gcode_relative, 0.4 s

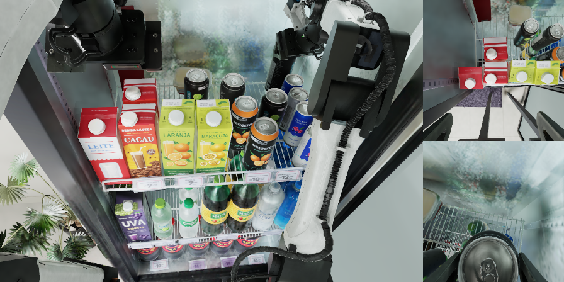R 564 -290 184, 61 13 -78, 19 -98 -1, 66. L 274 101 370, 50 -1 -87, -1 -100 1, 94. Camera -97 17 654, 61 -11 -79, -10 -99 6

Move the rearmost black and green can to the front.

T1 G91 G1 X-21.4 Y-3.2 Z102.0 A2.0 B-1.8 C-22.6 S45.8
